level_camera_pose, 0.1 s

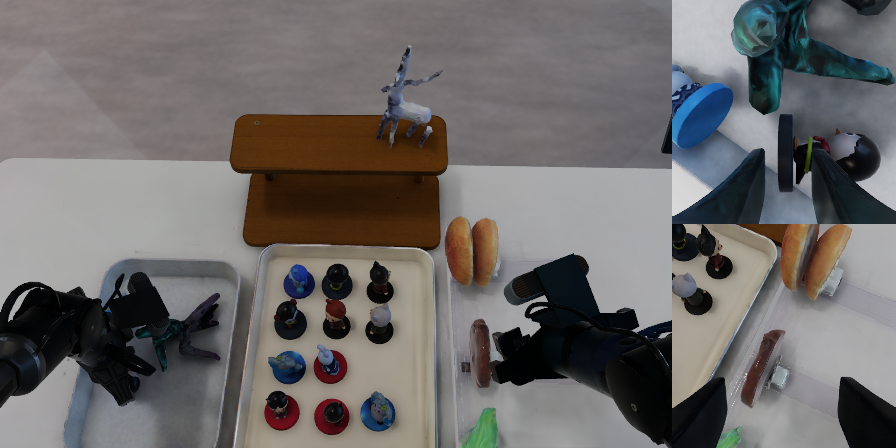R 179 679 279, -22 83 52, 93 1 37, 58. L -322 813 313, -10 97 21, 50 23 -83, 24. Camera 866, -4 85 53, 100 4 0
R545670320478583552593501537058 L419703328490597521550523417024

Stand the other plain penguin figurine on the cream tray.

R545670320478583552593501537059 L419704328489597521550524417020
